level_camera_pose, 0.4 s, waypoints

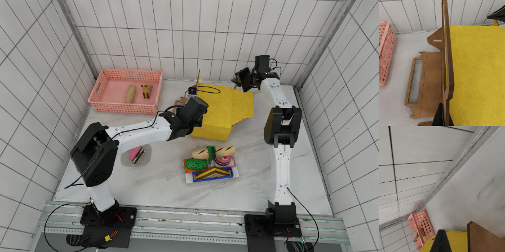R 228 740 784, -51 60 62, 39 80 -46, 0. L 15 682 539, 14 57 81, 99 0 -17, 2. Camera 856, 1 83 56, 100 -1 0
R557685446449560562539580454000 L504670385514557581599500483002

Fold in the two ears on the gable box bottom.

R558687445450563560541578453000 L504670385514557581599500483000
